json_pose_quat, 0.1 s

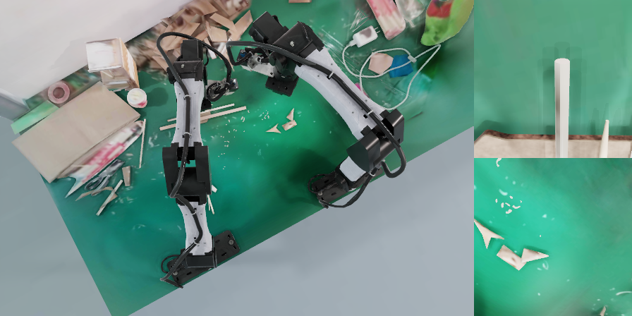R 294 -164 191, -1 0 -100, 66 -75 0, 40. L 396 33 21, -1 1 -100, -97 24 2, 11. Camera 87 71 1225, 9 -5 -99, -48 -88 0
{"right": {"position": [0.294, -0.164, 0.191], "rotation": [0.001, -0.937, -0.350, 0.003], "gripper": 0.040}, "left": {"position": [0.396, 0.033, 0.021], "rotation": [0.003, 0.614, -0.789, -0.008], "gripper": 0.011}}

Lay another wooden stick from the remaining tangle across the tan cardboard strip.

{"right": {"rotation": [0.000, -0.936, -0.351, 0.004]}, "left": {"position": [0.385, 0.037, 0.066], "rotation": [-0.009, 0.660, -0.751, 0.026], "gripper": 0.013}}
